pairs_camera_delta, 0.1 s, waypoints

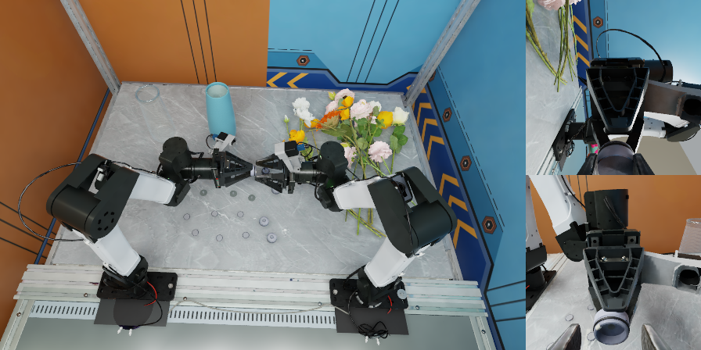R -8 -11 770, -100 -3 1, 3 -85 52, 45. L -38 -13 774, 100 3 0, 1 -51 -86, 26. Camera 837, 2 -51 -86

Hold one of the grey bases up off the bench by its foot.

R: position x=-7 y=-1 z=+2 rotation rx=+0.1 ry=+0.1 rz=+0.2 grip=-1 | L: position x=+0 y=+0 z=+0 rotation rx=-0.2 ry=-0.2 rz=-0.1 grip=-14
